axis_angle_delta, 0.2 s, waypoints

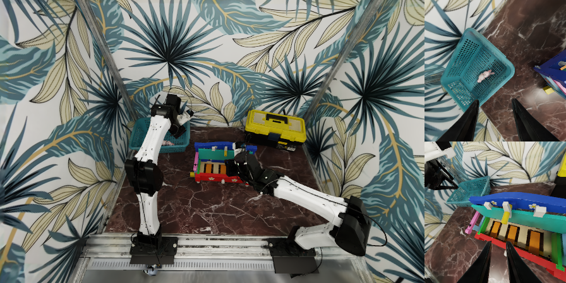R 310 -21 226, 73 40 -55, 28 -92 -29, 26. L 484 241 243, 45 2 -89, -64 -69 -34, 56. Camera -114 68 893, 63 -1 -78, 0 -100 2

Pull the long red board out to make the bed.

right position: -1.3 0.6 -2.8; rotation: -0.53 0.53 -0.66 10.2; gripper: 2.7
left position: 2.3 1.9 -1.6; rotation: 0.36 0.00 -0.93 10.7; gripper: 5.6
